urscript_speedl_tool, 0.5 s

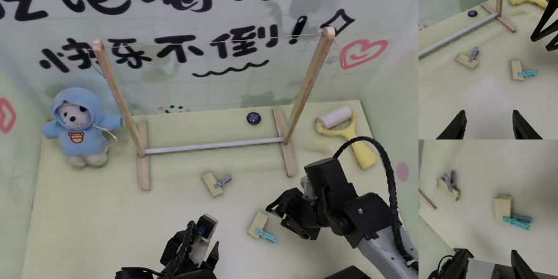R 152 733 155, -50 86 14, 70 49 -52, 50. L -18 696 97, 39 65 65, 85 1 -52, 54. Camera 852, -1 90 43, 100 1 0

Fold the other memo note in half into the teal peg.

halt
